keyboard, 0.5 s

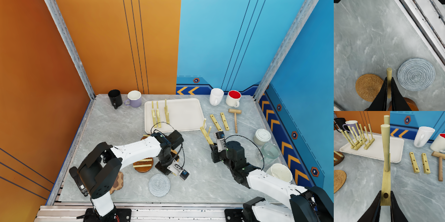R 238 784 435, -29 51 81, 94 -1 34, 18. L 24 814 315, 25 96 -12, -64 7 -76, 8. Camera 874, 0 76 65, 100 0 0

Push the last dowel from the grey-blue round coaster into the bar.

R> x18 L> d30 r30 w40 k10 q10 l14 x8
